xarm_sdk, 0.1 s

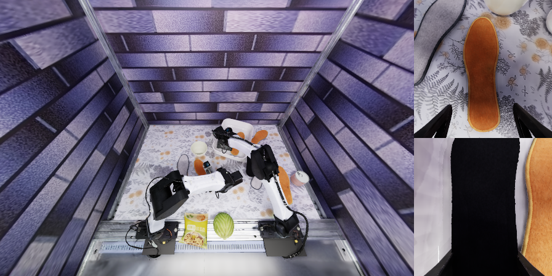R 506 -78 19, 47 -14 -87, -27 -96 2, 62. L 235 40 62, 50 29 -82, 50 -86 0, 83. Camera -56 59 798, 64 0 -77, -1 -100 0
right.set_servo_cartesian([506.3, -78.1, 18.6, 178.9, -29.4, -14.9])
right.set_gripper_position(560)
left.set_servo_cartesian([234.6, 40.3, 62.1, -179.8, -35.0, 30.0])
left.set_gripper_position(749)

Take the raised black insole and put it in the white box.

right.set_servo_cartesian([507.2, -77.5, 21.6, 179.1, -29.6, -14.9])
right.set_gripper_position(526)
left.set_servo_cartesian([234.7, 41.0, 62.0, -179.5, -34.9, 29.7])
left.set_gripper_position(742)
